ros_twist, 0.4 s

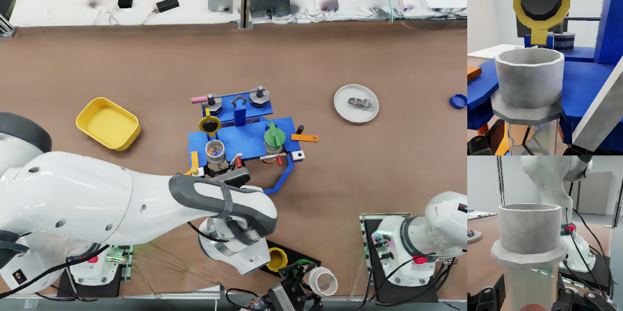R -109 -191 161, 47 -86 -20, -88 -48 0, 54. L 239 97 209, 90 31 -31, 33 -94 1, 70. Camera -14 30 934, 33 2 -94, 0 -100 -2

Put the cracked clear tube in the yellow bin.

right_twist: {linear: {x: 0.000, y: 0.000, z: -0.001}, angular: {x: 0.01, y: 0.00, z: 0.00}}
right_gripper: {position: 0.014}
left_twist: {linear: {x: -0.001, y: -0.001, z: 0.000}, angular: {x: 0.00, y: 0.00, z: 0.00}}
left_gripper: {position: 0.070}
